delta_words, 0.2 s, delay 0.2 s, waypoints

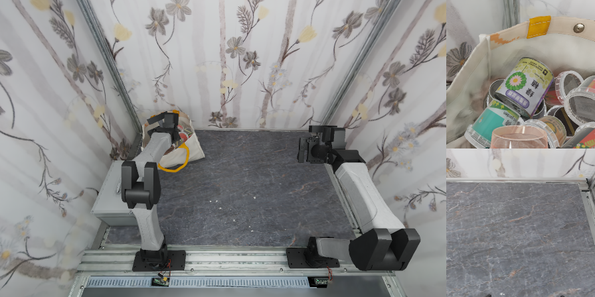R 373 649 495, 1 67 74, 100 -1 0, 74. L -278 727 640, -50 62 60, 77 1 64, 74. Camera 882, 1 77 64, 100 -2 0

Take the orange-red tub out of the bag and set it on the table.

R right 0 L left 3 down 17 away 3 tipnear 2 cw 2 tipright 1
